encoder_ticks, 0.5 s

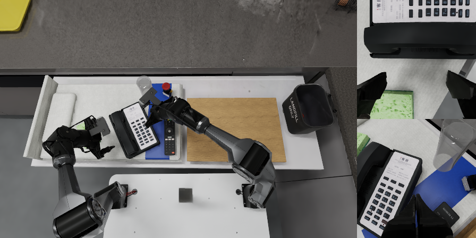R joints 52 110 -97 5 44 0, 317 123 173, 31 51 -80, 78 -62 -9, 0. L joints 29 70 -47 -25 68 102, 224 318 142, 29 -27 -92, -89 -44 -15, 95. Camera 13 -9 933, 34 3 -94, -1 -100 -4
2636,3302,948,2105,2543,2044,0,2374,2848,1512,1769,2816,3207,95

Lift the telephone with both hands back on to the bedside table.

2648,3364,1007,2098,2473,2052,0,2349,2876,1592,1742,2715,3242,95
